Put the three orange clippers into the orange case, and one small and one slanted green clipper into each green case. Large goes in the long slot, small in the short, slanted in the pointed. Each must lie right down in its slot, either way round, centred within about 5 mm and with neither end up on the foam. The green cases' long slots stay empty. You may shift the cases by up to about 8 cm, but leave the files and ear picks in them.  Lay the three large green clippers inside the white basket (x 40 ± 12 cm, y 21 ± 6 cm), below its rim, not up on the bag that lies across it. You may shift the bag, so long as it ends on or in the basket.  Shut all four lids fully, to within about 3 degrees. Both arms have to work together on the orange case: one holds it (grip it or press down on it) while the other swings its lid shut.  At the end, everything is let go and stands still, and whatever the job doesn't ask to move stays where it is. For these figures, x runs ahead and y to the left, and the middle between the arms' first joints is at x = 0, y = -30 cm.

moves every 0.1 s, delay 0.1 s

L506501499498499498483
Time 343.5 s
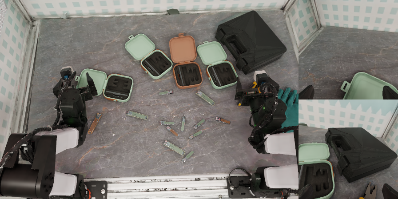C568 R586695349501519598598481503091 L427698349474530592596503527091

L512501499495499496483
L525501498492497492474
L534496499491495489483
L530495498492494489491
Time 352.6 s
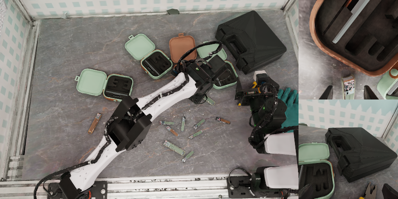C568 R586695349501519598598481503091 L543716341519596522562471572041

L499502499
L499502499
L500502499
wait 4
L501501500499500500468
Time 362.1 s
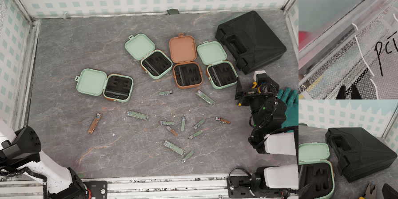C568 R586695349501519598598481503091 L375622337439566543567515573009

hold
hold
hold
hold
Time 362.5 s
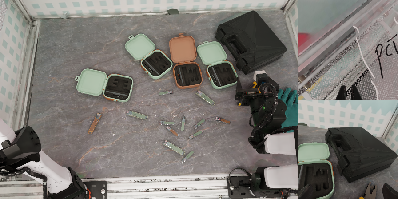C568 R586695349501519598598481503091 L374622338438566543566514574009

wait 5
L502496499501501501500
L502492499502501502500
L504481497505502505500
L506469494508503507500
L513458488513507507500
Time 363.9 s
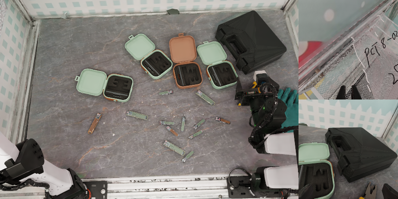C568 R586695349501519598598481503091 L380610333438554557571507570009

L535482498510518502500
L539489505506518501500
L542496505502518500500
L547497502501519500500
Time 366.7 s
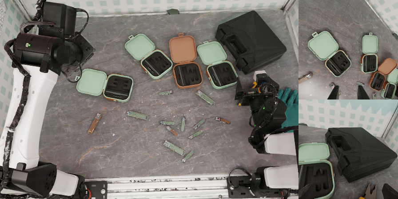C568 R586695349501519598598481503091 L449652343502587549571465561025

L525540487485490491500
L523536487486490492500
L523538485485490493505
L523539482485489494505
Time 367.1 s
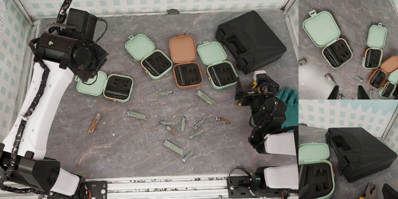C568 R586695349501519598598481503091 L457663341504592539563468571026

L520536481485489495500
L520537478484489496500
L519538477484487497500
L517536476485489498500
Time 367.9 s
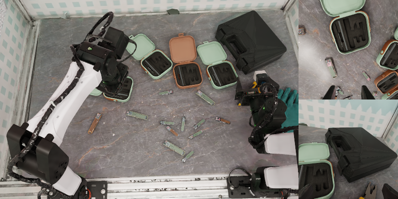C568 R586695349501519598598481503091 L470682333504598517545483588035

L509532470485488502500
L507530470486489503500
L504524474488491502500
L501521478490493502500
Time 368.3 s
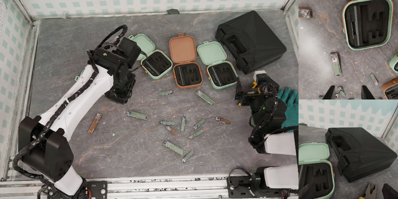C568 R586695349501519598598481503091 L475690328502600508536492593035

L498520481491494502500
L498520482491496502500
L498519483492497502500
L498517483492498502500
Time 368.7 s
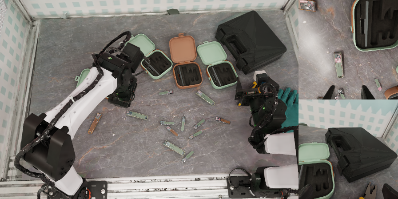C568 R586695349501519598598481503091 L476695326501600505530495595035

L498516483492499502500
L497513484493499502500
L496514484493500502500
L496514485493500502500
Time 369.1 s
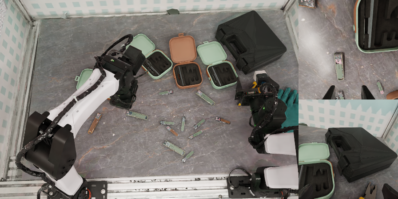C568 R586695349501519598598481503091 L477697325501600504529495596035

L496513485493500502500
L496510485493500502500
L496509485493500502500
L495507484493500503500
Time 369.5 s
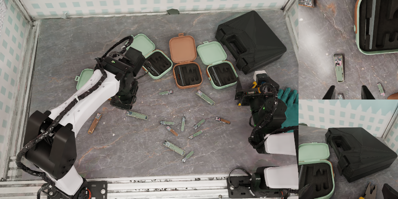C568 R586695349501519598598481503091 L477699325501600505528495596035

L495507484493500503500
L495507484493501503500
L495507485493500503500
L495504488494500502500
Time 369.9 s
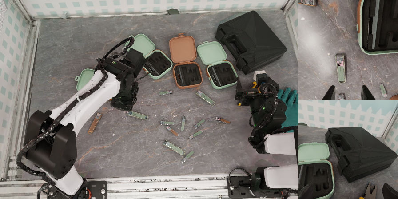C568 R586695349501519598598481503091 L477700324501600503528497596035

L496502492496500501500
L498500496
L499500498
hold
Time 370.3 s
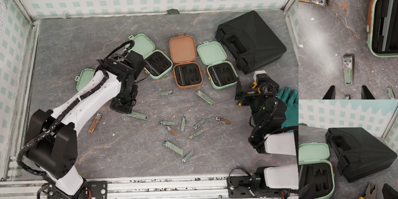C568 R586695349501519598598481503091 L476701321499600498528502596035

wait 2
L500503501
L500508501
L500518502
L501525504502499499500
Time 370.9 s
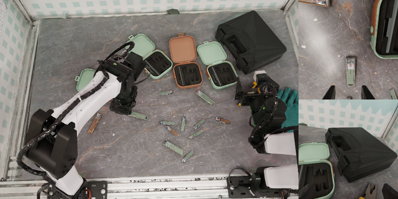C568 R586695349501519598598481503091 L475702320499600496528504596035

L503521506503500499500
L505519508504500498500
L506516510505499498500
L505516510504499498500
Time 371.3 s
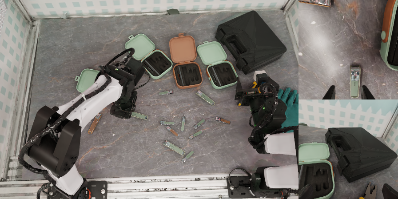C568 R586695349501519598598481503091 L475709319498600495528505596035

L504512509503499498500
L504510509503499499500
L504509508503500499500
L504510507503500499500
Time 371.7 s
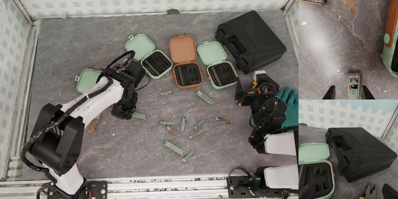C568 R586695349501519598598481503091 L475713319498600496528504596035

L503511506503499499500
L503508506503499499500
L503506507503499499500
L503506507503499499500
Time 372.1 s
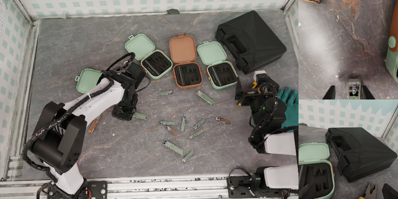C568 R586695349501519598598481503091 L475716320499600496528504596035

L502505506
L502504505
L502503505
L502502506
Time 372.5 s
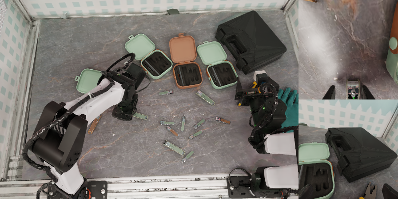C568 R586695349501519598598481503091 L475717320499600497528503596035

L502502505
L502501505
L501501503
L500500502
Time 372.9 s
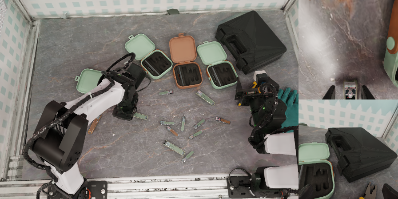C568 R586695349501519598598481503091 L476717321500600498527502596035

hold
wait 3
L500501500
L501502500
L502503499
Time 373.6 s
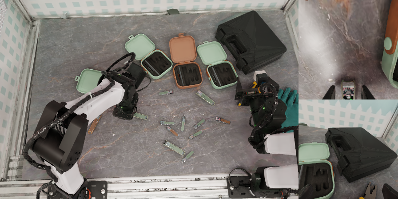C568 R586695349501519598598481503091 L476717321499600499527501596035

L503503499
L502503499
L502502499
hold
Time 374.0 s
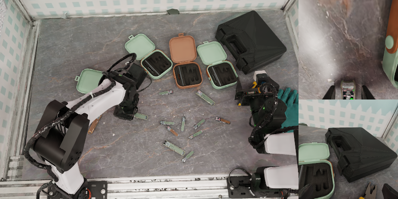C568 R586695349501519598598481503091 L476718321499600499527501596035

hold
hold
L500500499500501500474
L499500500500501500474
L499499500500501500486
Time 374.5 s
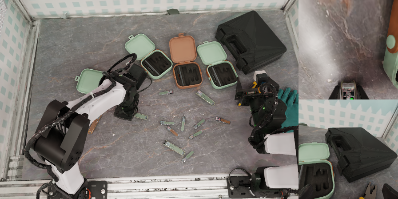C568 R586695349501519598598481503091 L476718321499600499527501596020

L500499500500501500492
L500499500500501500492
L500499500500501500492
L500495501
L500490501
L501477502
L501464503
L501451505
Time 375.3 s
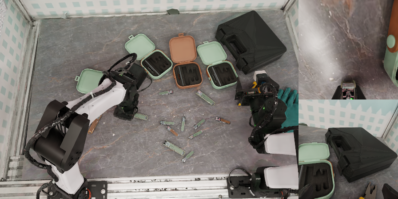C568 R586695349501519598598481503091 L476716321499600498527502596017

L498443503502502499490
L492440505505505499490
L488439508507507499490
L482443516511510499490
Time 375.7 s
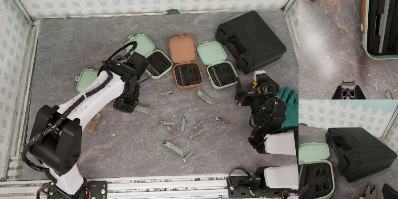C568 R586695349501519598598481503091 L477703324500600501529499596017

L479447522513512500490
L477449525516514501490
L476447527517515502490
L475444527519516503490
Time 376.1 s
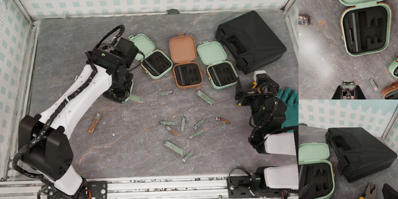C568 R586695349501519598598481503091 L472690331501599512538488592017

L474441527520516504490
L472440524521516505490
L471439523521516506490
L468437520521515508490
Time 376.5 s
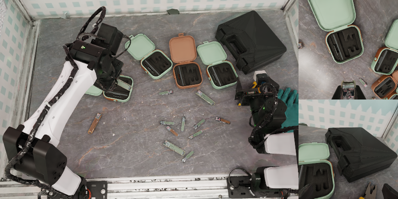C568 R586695349501519598598481503091 L465679338500597526549477584017

L467436518522514510490
L466434515522514512490
L465433512522513513490
L464431509522512514490
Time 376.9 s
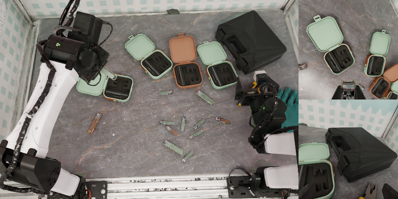C568 R586695349501519598598481503091 L454663343496590543563469572017

L462430506521511515490
L461429501521510517490
L460428498521510518490
L460428492520509520490
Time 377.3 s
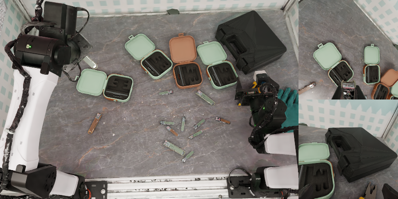C568 R586695349501519598598481503091 L444649345490582556572468561017

L460427489520508521490
L459427486519506523490
L458428483518505523490
L456429481517502524490
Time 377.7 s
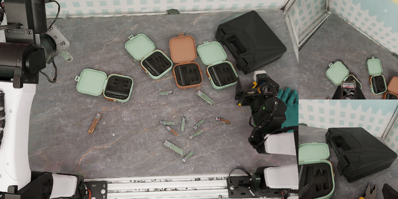C568 R586695349501519598598481503091 L431630343478569569582475551017

L455430478516501525490
L453432477514498526490
L451434477513496526490
L452443481510494523490
